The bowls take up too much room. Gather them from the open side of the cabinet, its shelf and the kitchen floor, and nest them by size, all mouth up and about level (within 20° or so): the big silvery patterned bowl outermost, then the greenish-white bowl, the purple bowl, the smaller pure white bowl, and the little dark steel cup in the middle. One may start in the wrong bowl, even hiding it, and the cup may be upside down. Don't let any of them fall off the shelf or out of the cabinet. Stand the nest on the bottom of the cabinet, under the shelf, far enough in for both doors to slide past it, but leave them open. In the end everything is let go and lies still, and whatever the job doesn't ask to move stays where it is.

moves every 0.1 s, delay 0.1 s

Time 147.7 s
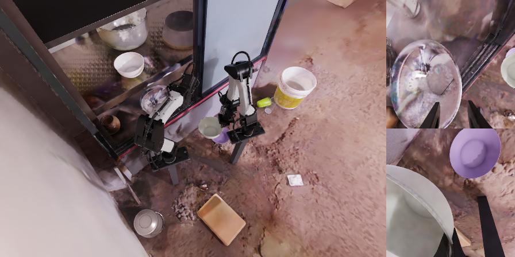C560 R546799429478597488597523507003 L478721426476579557592537487035

R490445471492501488498 L481461467496486488500
R490442474494502489498 L470463469497482487506
R490440477495502489498 L465467471498480486506
R490437479496502490498 L465472473498481485500
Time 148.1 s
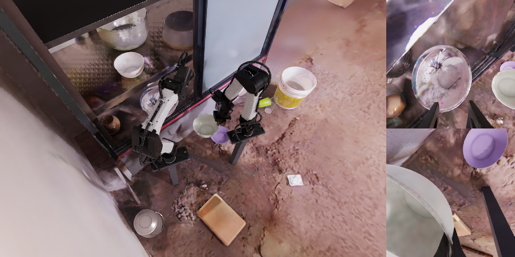C560 R537780422480597487597521512003 L472701422475575561596529504039

R490435481497503490498 L468475474498482485500
R491434483498504491498 L470478478498482484500
R491433485499505492498 L474480481499482483500
R491432486499507493498 L475482483499483483500
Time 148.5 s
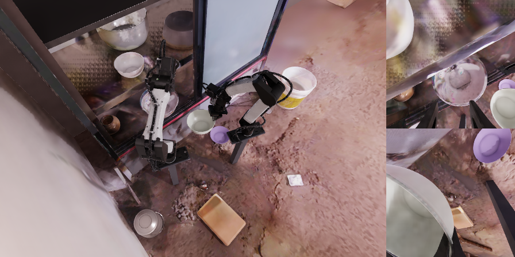C560 R529759417480597487596522515003 L458685419467571563594517530041

R489432487500508493498 L477483485500483482500
R486437489501510493498 L478484489500484482500
R484442492501512492498 L480486491501485481500
R478446496502515494498 L480487495502486481500
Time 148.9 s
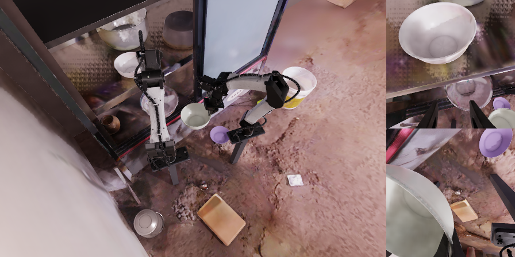C560 R521737412479597487597523512003 L445671415458567562585505553041

R471448500504516495498 L480488497504486481500
R468461503504515495498 L480491502504488483500
R468471505504514495498 L479493505504489485500
R470479508505513495498 L480496508504491487500
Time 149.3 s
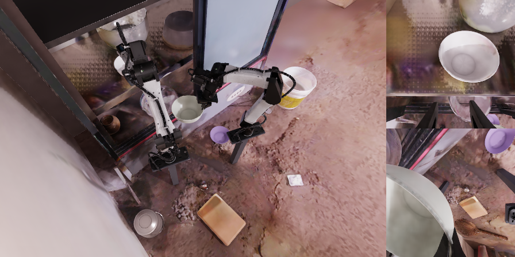C560 R510721410477597490597524503003 L433660413450563560572492569041

R471485510505513495498 L478499515505493490500
R469486512505513496498 L477500522506495492500
R473490513505512497498 L479501526507498493500
R468492517506514496498 L485514527503500492500
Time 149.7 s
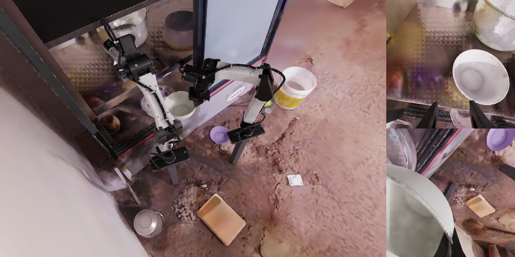C560 R501715410478597493597522494003 L423656415444561557563487576041

R463493519506517495498 L491530525498502490500
R465495519506516495498 L496535522496503488500
R464499521507518495498 L499534518496503488500
R465501522507520494498 L501527515498503489500
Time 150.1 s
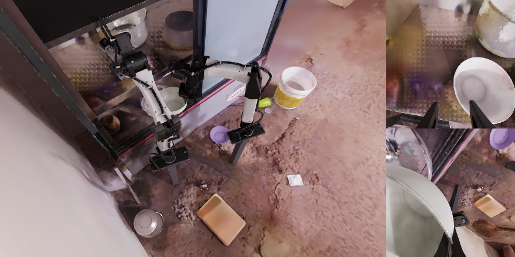C560 R490713413479598497596520482003 L419658419444561555562487578041

R466500522507519495498 L503521511499503491500
R464506521506521495498 L503519510499503491500
R465510520505522494498 L504519509499503491500
R467511518505520494498 L504519509499503491500
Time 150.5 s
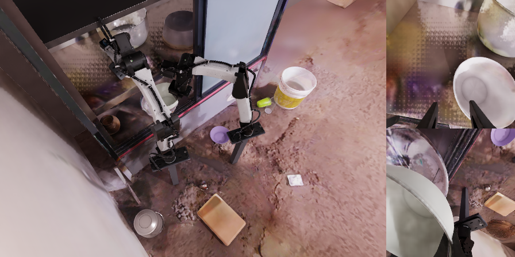C560 R478712417481598502592519466003 L419660420444562555562487578041

R468510516505516498498 L504517509499503492500
R474508513506511500498 L503511507500503494500
R476505512506508503498 L503506505500502496500
R476504512506506504498 L502503502
